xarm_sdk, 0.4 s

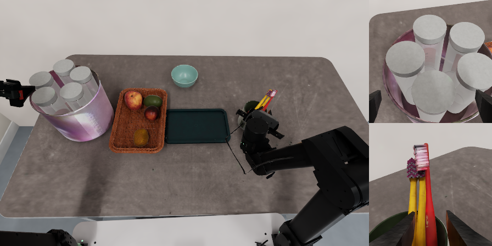R 413 -318 122, 83 -53 -15, -55 -82 -16, 27. L 380 422 307, 74 -19 -64, -24 -97 2, 87. Camera 12 8 700, 53 -4 -85, -5 -100 2
right.set_servo_cartesian([413.0, -318.2, 121.8, -133.3, -77.4, -80.0])
right.set_gripper_position(266)
left.set_servo_cartesian([379.8, 422.2, 306.5, 178.6, -50.3, -12.8])
left.set_gripper_position(838)

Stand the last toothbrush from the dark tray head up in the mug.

right.set_servo_cartesian([376.7, -296.6, 126.6, -135.9, -77.5, -77.8])
right.set_gripper_position(270)
left.set_servo_cartesian([379.9, 422.1, 306.6, 178.6, -50.3, -12.7])
left.set_gripper_position(850)
